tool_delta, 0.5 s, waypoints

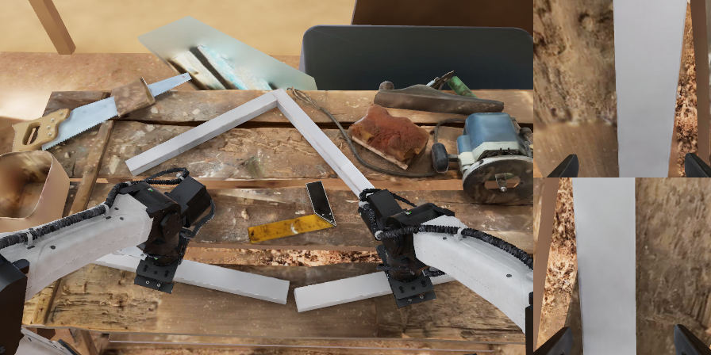R 272 739 233, 30 95 2, 18 -4 -98, 74. L -200 734 257, -16 99 1, 21 3 98, 77. Camera 784, 0 84 54, 100 0 0

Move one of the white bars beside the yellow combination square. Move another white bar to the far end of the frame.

R490489523504499500501 L491511529497498500501
